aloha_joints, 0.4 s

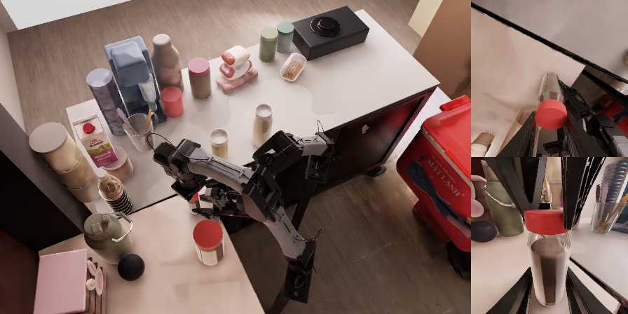R joints 54 141 56 85 45 0, 392 109 43, 99 15 -1, 15 -99 0, 46. L joints -15 123 115 -82 0 9, 400 112 122, 0 0 -100, -42 -91 -1, 41. Camera 125 590 1209, 14 -51 -85, -96 -26 0
[-0.269, 2.145, 2.004, -1.430, -0.003, 0.166, 0.45, 0.935, 2.456, 0.970, 1.480, 0.780, -0.001, 0.50]

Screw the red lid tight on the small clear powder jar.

[-0.271, 2.160, 1.993, -1.425, -0.010, 0.789, 0.33, 0.934, 2.444, 0.957, 1.455, 0.765, 0.004, 0.47]
